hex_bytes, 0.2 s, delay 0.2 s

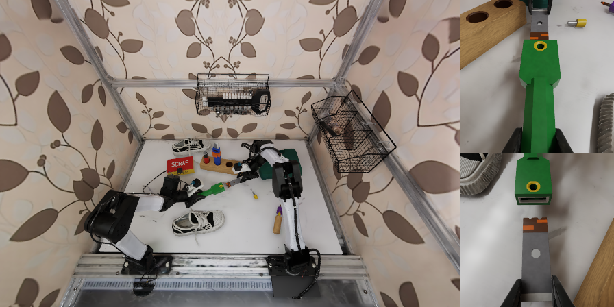R 44 848 519, -63 72 -27, -38 0 92, 29. L -155 855 429, 77 55 33, 40 -1 -92, 28. Camera 912, -1 77 63, 100 1 0

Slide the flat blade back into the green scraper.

7FC7FE80A800800800FFF800800800800800800FFF
